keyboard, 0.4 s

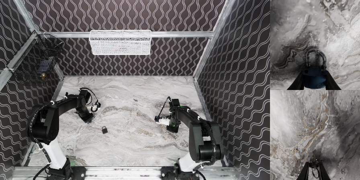R 229 869 381, 0 100 7, 35 -6 94, 18. L -320 874 447, 1 100 2, 72 0 -70, 37. Camera 892, 0 78 63, 100 0 0

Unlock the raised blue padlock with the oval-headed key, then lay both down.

R> w1 x18 L> x37
